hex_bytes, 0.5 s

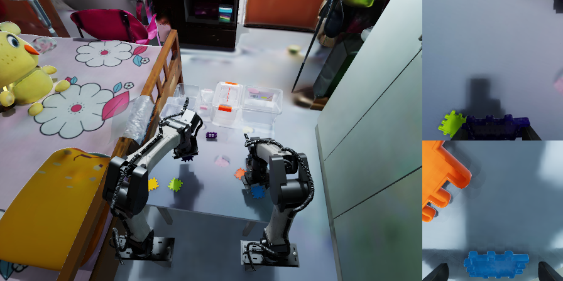R 201 917 363, 7 96 -28, 97 0 24, 81. L -99 816 478, 1 98 22, 98 -5 18, 48. Camera 934, 0 83 55, 100 0 0

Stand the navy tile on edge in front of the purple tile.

80080080080080080021E9B6BF37C26AED9A8B89B1
